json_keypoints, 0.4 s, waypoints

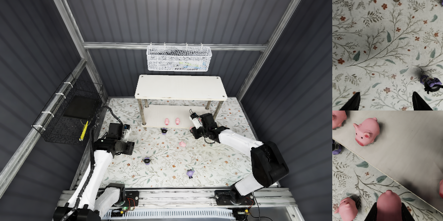R 368 -119 93, 53 36 -76, 53 -85 -3, 27. L 231 278 142, 41 -9 -91, -20 -98 0, 66. Camera -118 70 885, 64 -1 -77, -1 -100 1
{"right": {"points": [304.0, -162.1, 185.1, 355.6, -98.6, 94.1, 380.5, -138.8, 92.5]}, "left": {"points": [181.8, 288.9, 251.3, 221.9, 236.2, 142.3, 239.6, 320.7, 142.1]}}

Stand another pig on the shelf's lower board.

{"right": {"points": [341.4, -110.0, 193.4, 423.6, -80.6, 108.5, 427.5, -121.2, 108.1]}, "left": {"points": [181.9, 288.9, 251.1, 222.1, 236.3, 142.1, 239.7, 320.6, 142.0]}}
